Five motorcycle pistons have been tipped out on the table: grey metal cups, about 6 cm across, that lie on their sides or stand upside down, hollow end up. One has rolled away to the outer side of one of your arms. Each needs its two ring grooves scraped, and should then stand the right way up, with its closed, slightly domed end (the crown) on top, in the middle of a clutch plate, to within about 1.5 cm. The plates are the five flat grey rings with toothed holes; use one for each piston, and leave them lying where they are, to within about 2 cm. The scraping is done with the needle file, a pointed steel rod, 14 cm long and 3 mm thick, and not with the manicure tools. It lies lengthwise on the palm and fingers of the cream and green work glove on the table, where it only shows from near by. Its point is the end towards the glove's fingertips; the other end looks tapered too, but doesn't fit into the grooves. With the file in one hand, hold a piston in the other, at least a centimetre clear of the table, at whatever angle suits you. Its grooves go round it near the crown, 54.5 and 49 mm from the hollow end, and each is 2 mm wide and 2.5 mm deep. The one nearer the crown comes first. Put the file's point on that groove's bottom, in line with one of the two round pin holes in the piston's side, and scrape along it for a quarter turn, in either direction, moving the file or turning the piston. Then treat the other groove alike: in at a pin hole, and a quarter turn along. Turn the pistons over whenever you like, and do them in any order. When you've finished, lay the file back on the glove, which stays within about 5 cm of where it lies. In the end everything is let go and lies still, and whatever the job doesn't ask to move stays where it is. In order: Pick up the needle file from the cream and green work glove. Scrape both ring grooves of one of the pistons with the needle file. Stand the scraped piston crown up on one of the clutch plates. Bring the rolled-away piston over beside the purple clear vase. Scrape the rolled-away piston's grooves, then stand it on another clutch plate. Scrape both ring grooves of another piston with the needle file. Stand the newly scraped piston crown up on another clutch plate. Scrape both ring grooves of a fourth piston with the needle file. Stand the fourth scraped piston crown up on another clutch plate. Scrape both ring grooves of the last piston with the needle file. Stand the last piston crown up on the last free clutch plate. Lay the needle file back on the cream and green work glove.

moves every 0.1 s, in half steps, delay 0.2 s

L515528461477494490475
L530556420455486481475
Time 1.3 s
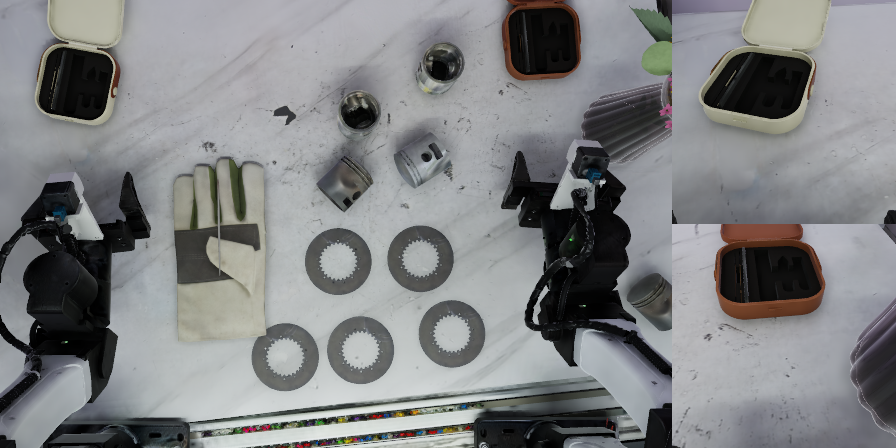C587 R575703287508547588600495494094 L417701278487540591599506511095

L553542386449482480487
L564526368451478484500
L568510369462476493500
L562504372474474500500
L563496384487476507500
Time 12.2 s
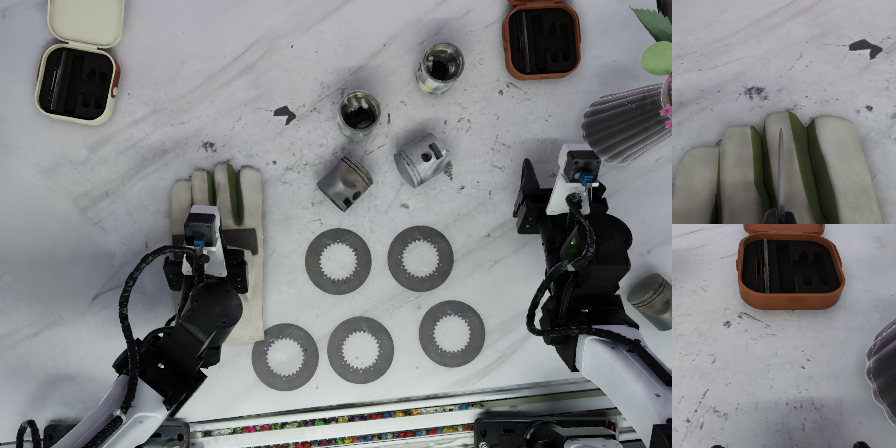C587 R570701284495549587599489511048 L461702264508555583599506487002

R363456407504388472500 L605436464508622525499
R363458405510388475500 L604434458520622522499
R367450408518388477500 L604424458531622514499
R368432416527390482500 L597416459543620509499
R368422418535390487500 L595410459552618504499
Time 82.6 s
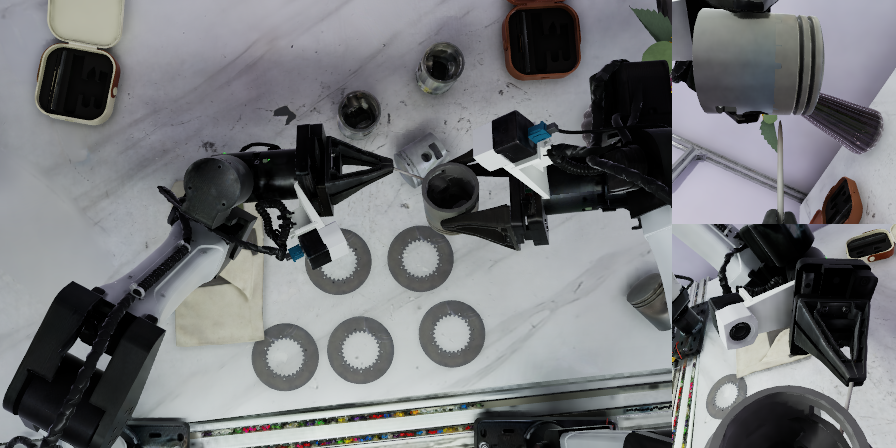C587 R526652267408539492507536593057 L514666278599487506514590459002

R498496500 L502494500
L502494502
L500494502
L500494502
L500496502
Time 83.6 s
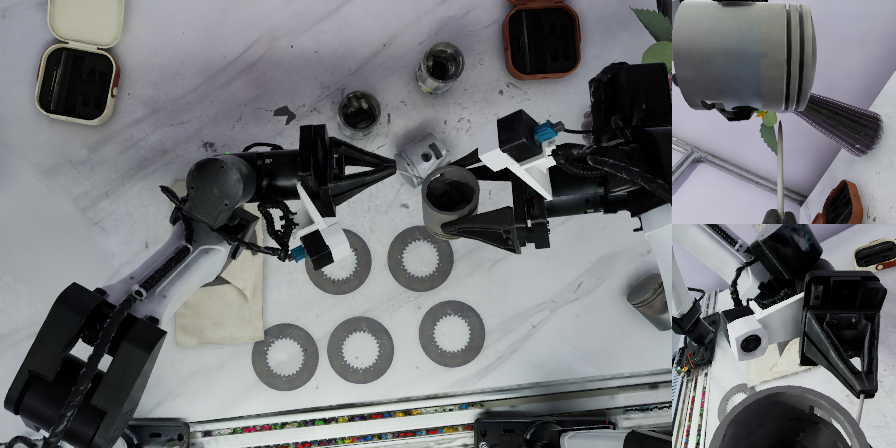C587 R525651266407536491506538593057 L515666277599487506514590459002

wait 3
L500498498
L500498498502502500499
L498498494494506500499
L501500490484510501499
L501502486482512501499
L499502484482512501499
L499502486498510502499
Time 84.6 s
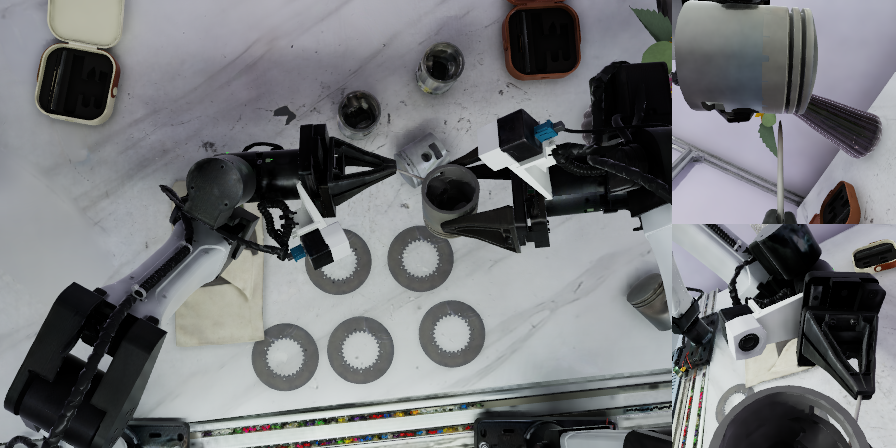C587 R525651266407536492506537593057 L515666277599487505514588455002

L499502486512506503499
L499502488514506503499
L499502488510506501499
L499502488490508501499
L499502490472510500499
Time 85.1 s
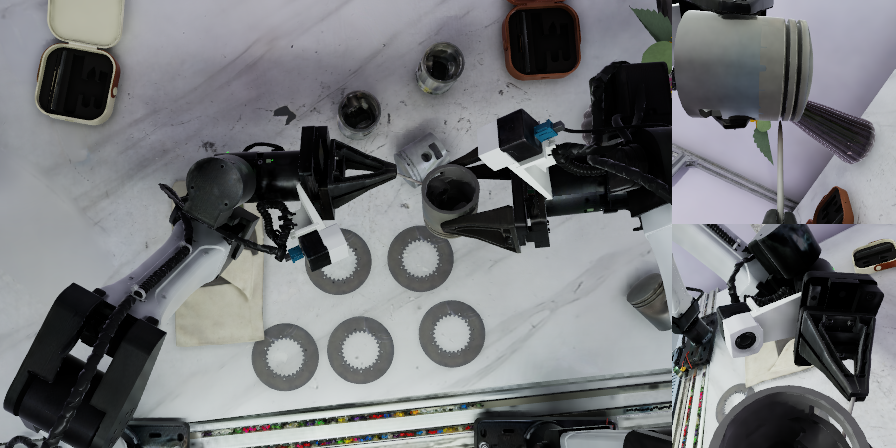C587 R525651266407536492506537593057 L515666276599488503512589456002

L498500494480508500499
L498500496492502499499
hold
hold
hold
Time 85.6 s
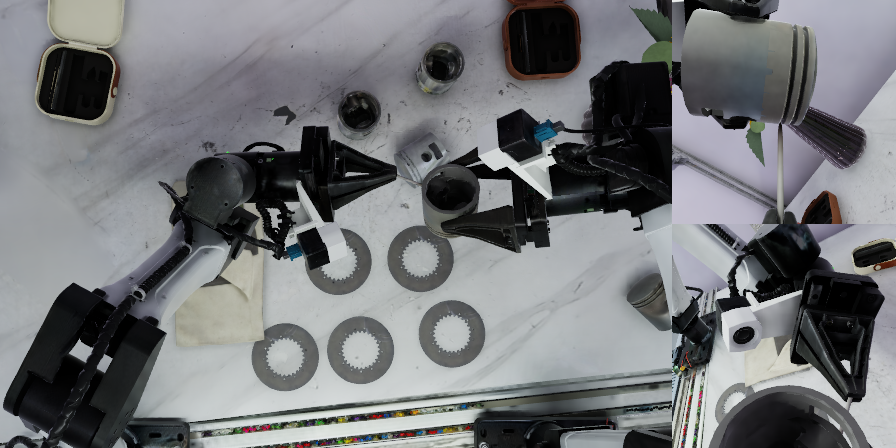C587 R526651266407536492506537593057 L515666276599488502511585449002

hold
R500502502 L501494492516496499499
R502504506502500498490 L501490488530490496499
R501506510504504496490 L501492486526490498499
R501506512504508494490 L501494486518494499499
R503508514505516492490 L501494484510498499499
R505506512509522489490 L501494482508500501499
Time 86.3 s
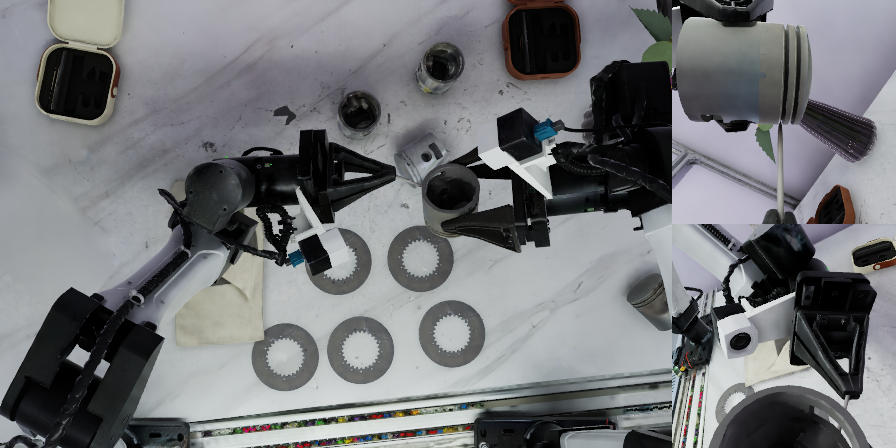C587 R525651267407537493507538592057 L514665276599487506514589457002

R505504512511528485490 L502492478506500500499
R505500516511534483490 L500488480506498502499
R505502518511538483490 L499490482504496502499
R502504520511538483490 L499494484502494502499
R504506522511540483490 L499496486502492502499
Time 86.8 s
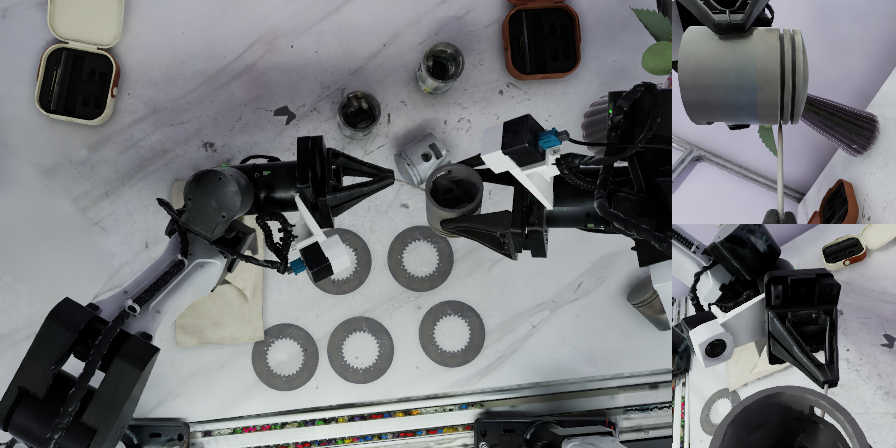C587 R526651267410542508524534591057 L514665274599489508514590458002

R506508525509540483490 L499496488502492502499
R506506525511540483490 L499496488502492502498
R506504525511540483490 L499494490504492502499
R508504525511542483490 L499494488504492502498
R510504525511542483490 L499492488504494502499
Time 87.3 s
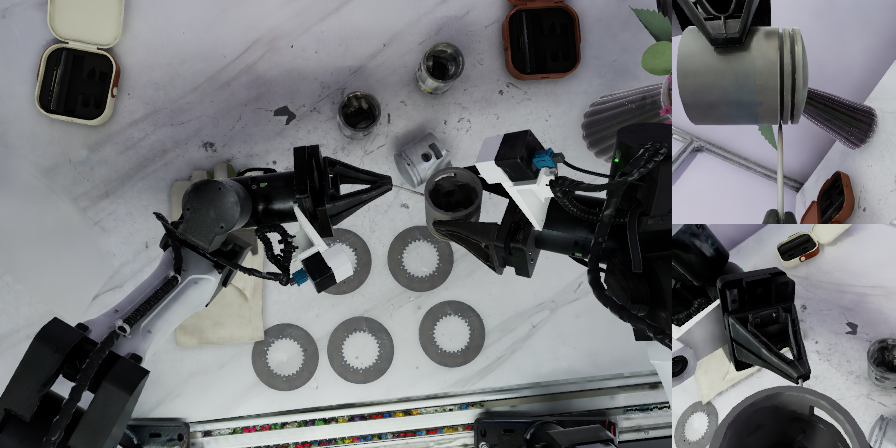C587 R526652266418550526545529585057 L513665272599491514514590458002

R510504523513544483490 L499492486502494502499
R512504523513544483490 L497492486502494502499
R514504523513544483490 L497492486504494502499
R516502525513544483490 L499490488504494502499
R518502527513546481490 L499490488504492502499
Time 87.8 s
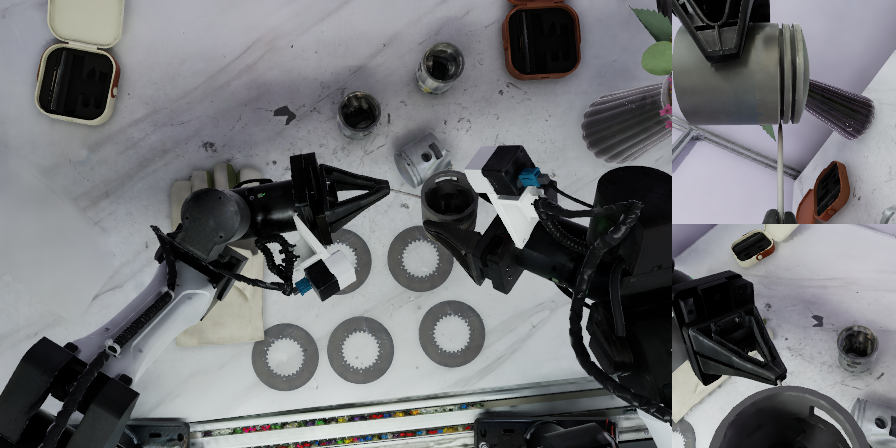C587 R525652266429556543563522575057 L512665271598494519514589457002

R520502526515546481490 L499488486504492502499
R520502526515546483490 L499488484504494500499
R522500526515546483490 L499486484506494500499
R522500526515548483490 L501486486506494500498
R524498524515548483490 L499484484506494500499
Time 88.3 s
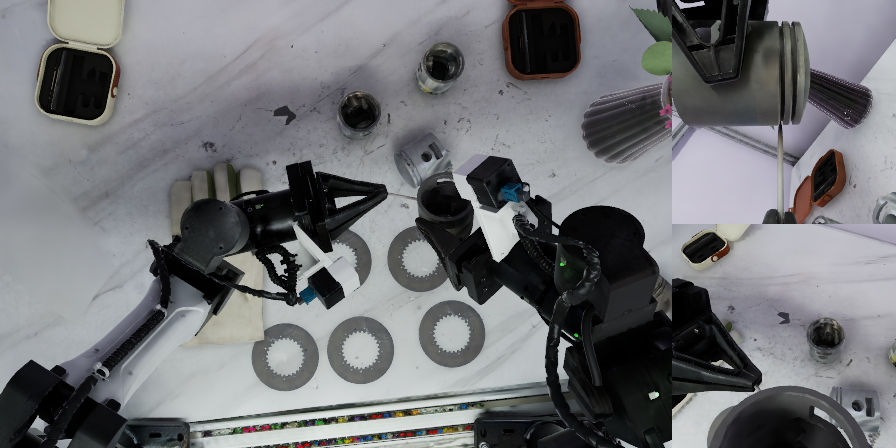C587 R525653266445561557578512562057 L512665270597497525514589456002

R524496522517548485490 L501482484506496500499
R524494522517546485490 L501480482506496498499
R524494522517544485490 L501478482508498499499
R523494520515540487490 L501478482508498499499
R521494520513534489490 L501478482508500499499
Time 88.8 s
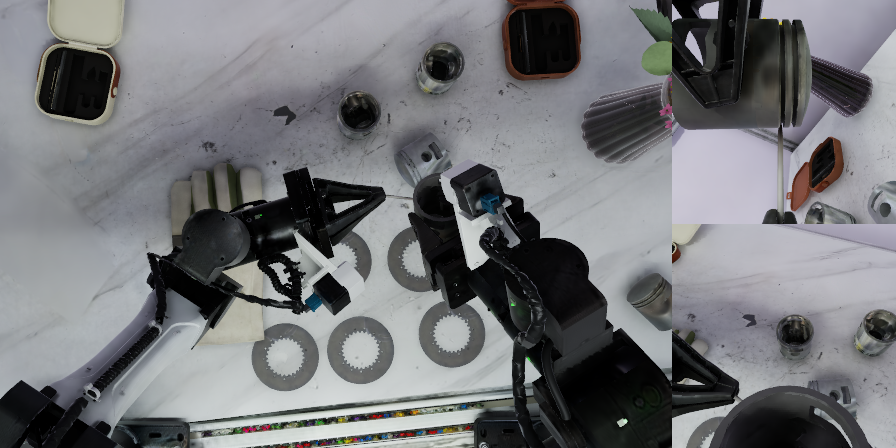C587 R524653266462562569589502546057 L511665269595500531514589456002

R518496521511528491490 L503478482508502497499
R518496521511522493490 L503478484508504497499
R521494520510518495490 L503476484510506495499
R521492518510516495490 L503476486510504495499
R519492515508514495490 L501480488510504495499
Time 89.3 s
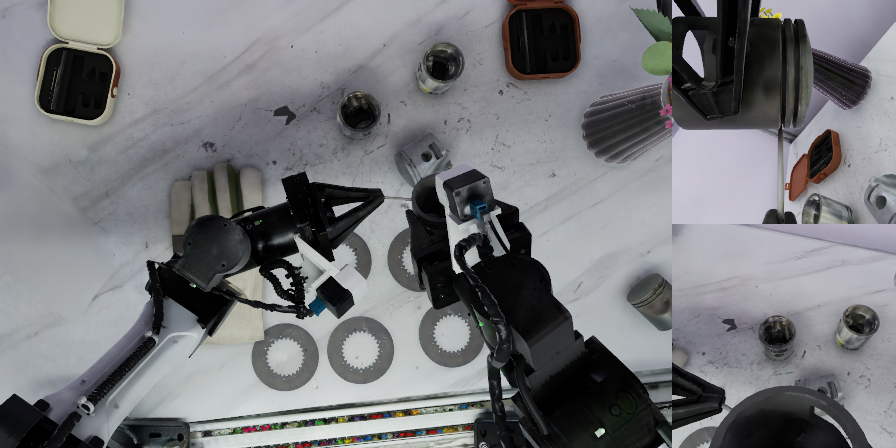C587 R525653267471562573593499538057 L511665269594502534514588455002

R519492515508512495490 L499482492508502495499
R517492513508510495490 L498484494508502497499
R513492511508508497490 L498484494508502497499
R511494511506508496490 L498484494508502497499
R509494511506506496490 L498484494508502497499
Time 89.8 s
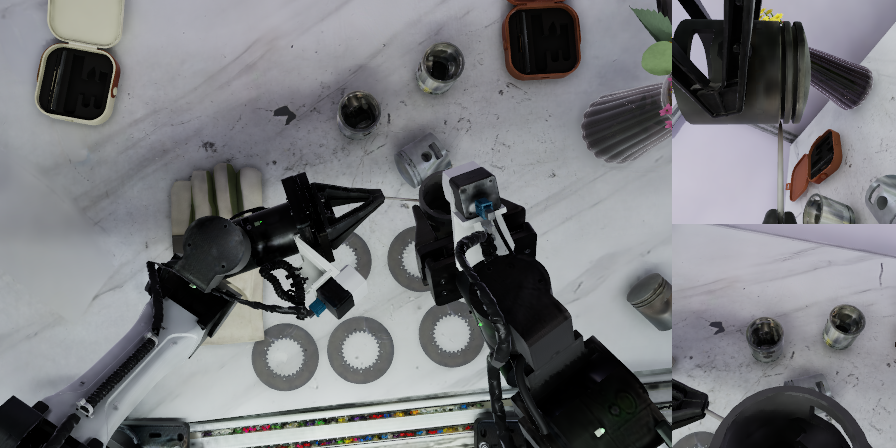C587 R526653267475562575594496535057 L511665269594502534514589456002

R509494511506506496490 L499484492508502497499
R507492511506506496490 L499486492506502496499
R507494509506504498490 L498486494506502496499
R504494506 L500488496506502496499
R502496504 L500490498504502496499
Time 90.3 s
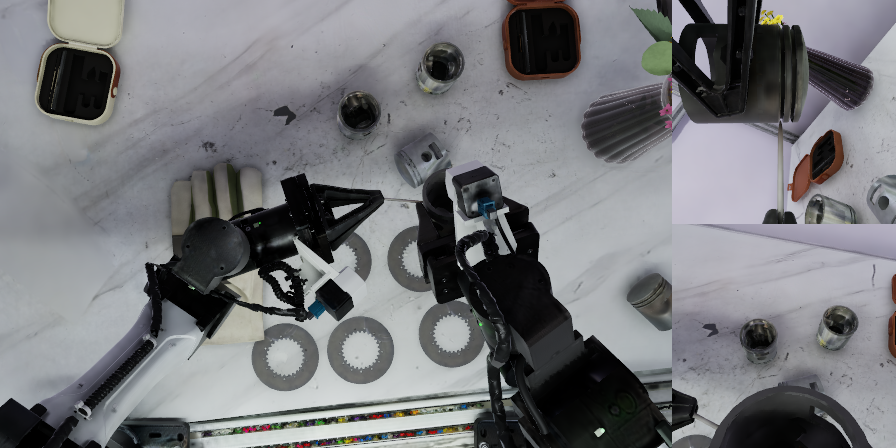C587 R527653268477561576594495532057 L510664269594502534514589457002

L500492498
L500496498
hold
R498504498
R498504498
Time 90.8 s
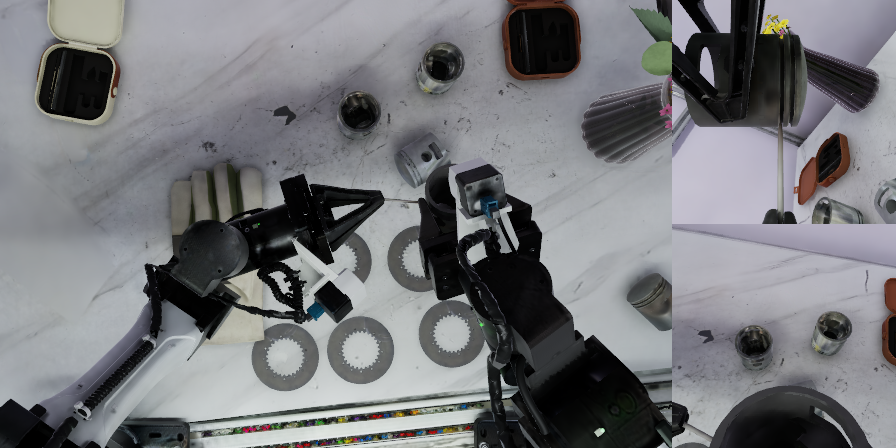C587 R528652269478559577595494531057 L510663268594500534515590459002

R498502498
R498502498
R498502498
R496502498
R496502498
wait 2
L496500500
L490502501
L486504499
L482506499
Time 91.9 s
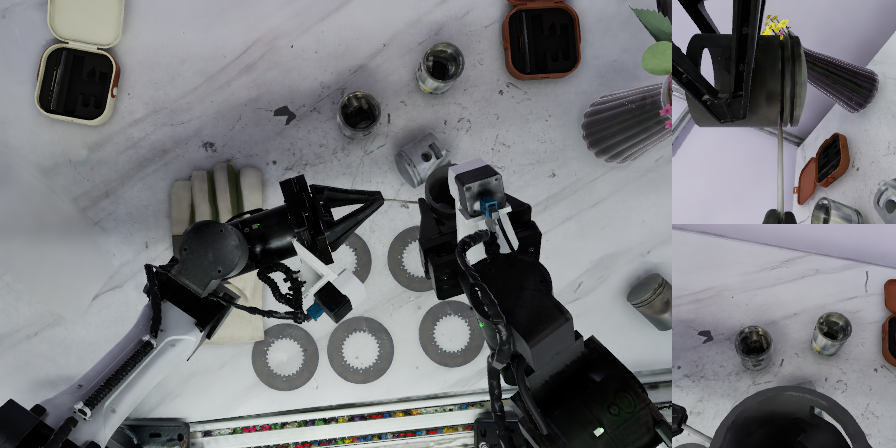C587 R528652269478559578595494532057 L510663268594500533515590458002

L484508503
L485508507
L489508509496494502499
L491510509496492502499
L491510511496492502499
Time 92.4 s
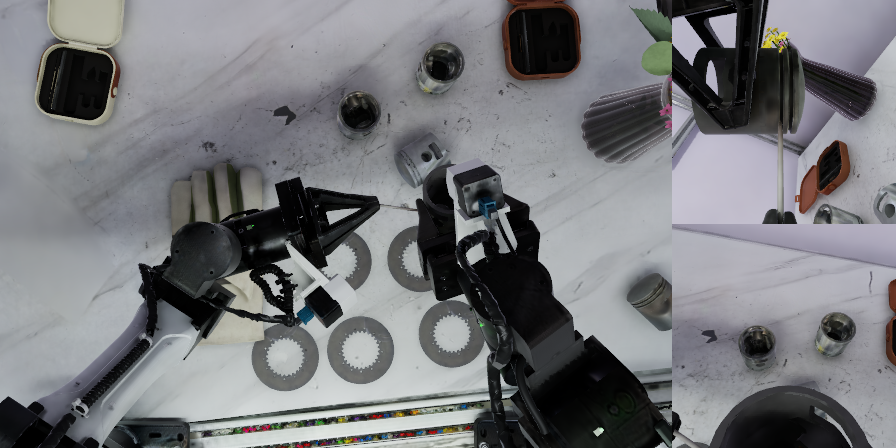C587 R527652269477559577594495533057 L509663267596498529515590459002

L491510511496492502499
L491510509496494502499
L493510510496494502499
L493508510496494502499
L496510506496496504499
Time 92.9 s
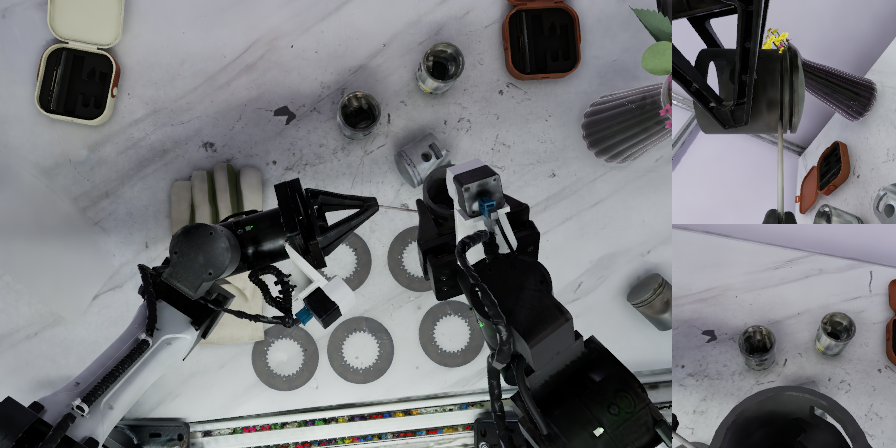C587 R527653269477560577594495533057 L509663267595497530516590460002

R500490504 L502514500494500504499
R498488506 L502516498494502504499
R498488506 L504518498494502504499
R498488506 L504516498494502504499
R498488506 L504516498496502504499
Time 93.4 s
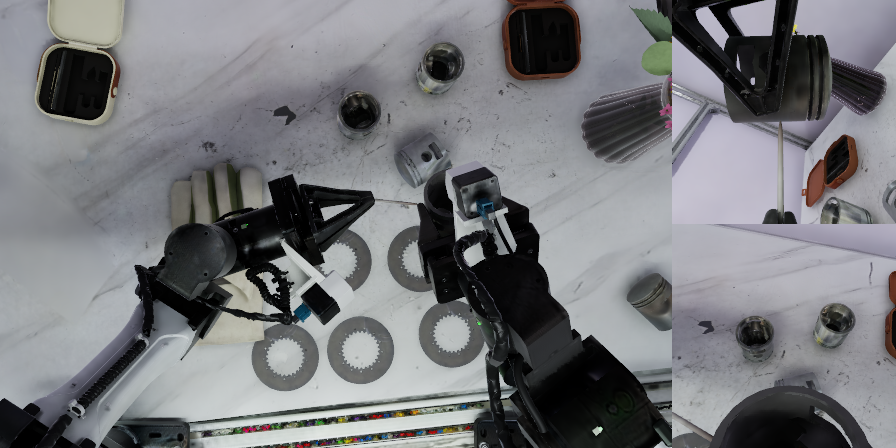C587 R528654268478561576594494533057 L508662268594497533517590460002

R498488506 L502512498
R498488506 L502510498
R500490504 L502506498
R500492504 L502506498
R500494502 L502506498
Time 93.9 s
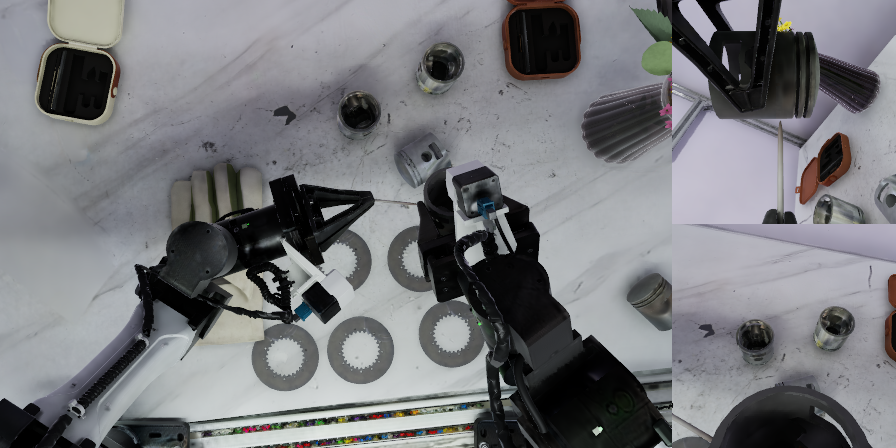C587 R527653268477560577594494532057 L508663268595498533516590459002

R498494500 L502504498
R498496500
R500496500
R500496500
hold
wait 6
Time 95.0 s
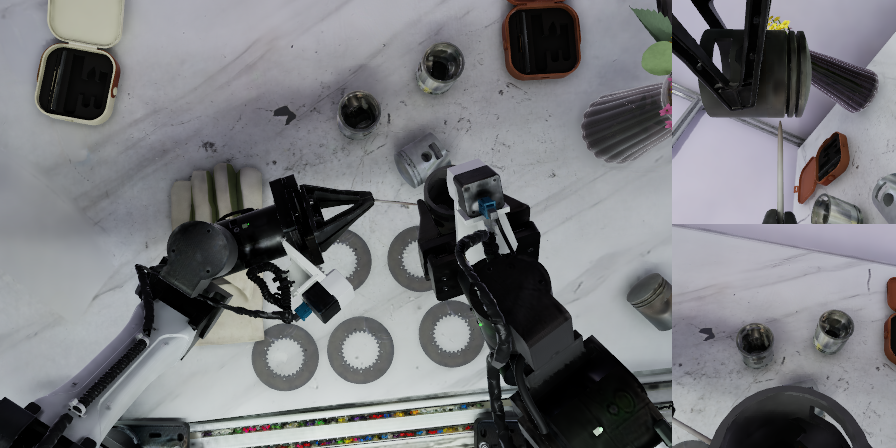C587 R527653269477560577594494532057 L508664268595499533516589458002

hold
L490508501498500502499
L482514501496500502499
L437536487477492510499
L391550478461482515499
R519536493477504492490 L350558465436460527499
R537574487453508486490 L339548458419444534499
R559612490425516482490 L343534456415436536499
